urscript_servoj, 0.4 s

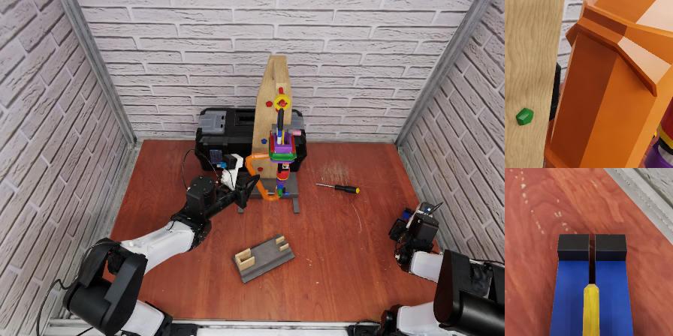R joints -21 82 20 28 8 4, 317 -460 52, 70 -44 -57, -52 -86 2, 59. L joints -25 85 41 39 22 -11, 375 56 237, 67 -74 -7, -71 -67 22, 16. Camera -116 65 887, 63 -1 -78, 1 -100 1
servoj([-0.3661, 1.4275, 0.3439, 0.4803, 0.1445, 0.0784]) # right
rq_move(92) # right
servoj([-0.4431, 1.4791, 0.7198, 0.6844, 0.3787, -0.1871]) # left
rq_move(211) # left

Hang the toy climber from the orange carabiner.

servoj([-0.3656, 1.3889, 0.3714, 0.5144, 0.1521, 0.0756]) # right
rq_move(204) # right
rq_move(251) # left
